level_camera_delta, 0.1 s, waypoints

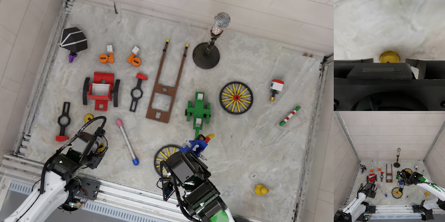R 78 906 -32, 3 91 42, 70 29 -66, 32. L -284 1107 -12, 15 97 20, -85 2 53, 55. Camera 1139, 0 99 13, 100 0 0

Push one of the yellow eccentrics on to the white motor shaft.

R501500500500500500487 L504511506502501499499
